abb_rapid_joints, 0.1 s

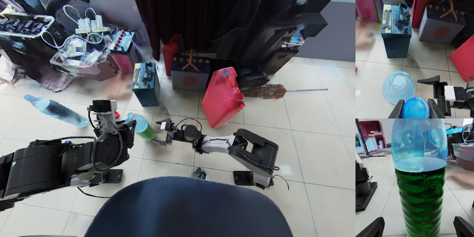R joints 61 123 58 65 -20 1, 216 112 150, 16 99 -1, 99 -16 -3, 90. L joints -75 74 90 -73 -45 -62, 190 167 345, 79 -18 -59, -8 -98 19, 30. Camera 51 -4 725, 38 1 -92, 1 -100 -1
T_ROB_R: MoveAbsJ [60.9,123.1,57.7,65.3,-20.0,0.8], vmax, fine, tool0;
T_ROB_R: g_MoveTo 90.4;
T_ROB_L: MoveAbsJ [-74.8,73.9,89.9,-72.8,-44.7,-62.1], vmax, fine, tool0;
T_ROB_L: g_MoveTo 29.9;

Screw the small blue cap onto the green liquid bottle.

T_ROB_R: MoveAbsJ [61.4,122.2,56.2,68.3,-16.0,0.3], vmax, fine, tool0;
T_ROB_R: g_MoveTo 90.5;
T_ROB_L: MoveAbsJ [-75.1,77.1,91.7,-81.1,-49.8,-60.9], vmax, fine, tool0;
T_ROB_L: g_MoveTo 26.5;
